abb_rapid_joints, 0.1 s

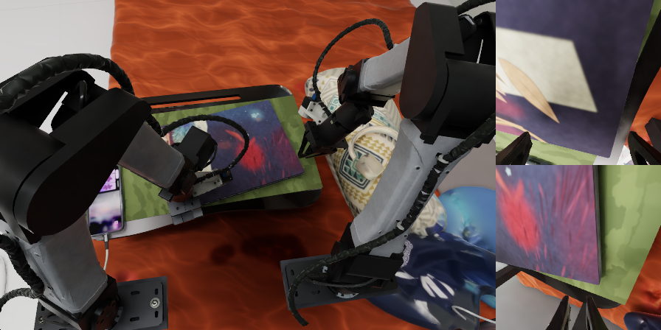R joints -15 118 58 -40 -22 -22, 289 -222 75, -5 40 -92, 9 -91 -40, 18. L joints -36 110 34 -6 -10 42, 231 82 37, 22 6 -97, -95 -22 -23, 93. Camera -23 7 706, 42 -12 -90, -14 -99 7
T_ROB_R: MoveAbsJ [-15.1,117.8,58.3,-39.9,-21.8,-22.4], vmax, fine, tool0;
T_ROB_R: g_MoveTo 17.5;
T_ROB_L: MoveAbsJ [-35.6,109.9,33.9,-5.6,-10.3,42.3], vmax, fine, tool0;
T_ROB_L: g_MoveTo 92.8;

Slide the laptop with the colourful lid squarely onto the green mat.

T_ROB_R: MoveAbsJ [-15.3,117.6,58.6,-39.2,-18.9,-22.8], vmax, fine, tool0;
T_ROB_R: g_MoveTo 17.2;
T_ROB_L: MoveAbsJ [-36.1,111.0,33.8,-4.6,-11.0,42.3], vmax, fine, tool0;
T_ROB_L: g_MoveTo 92.9;
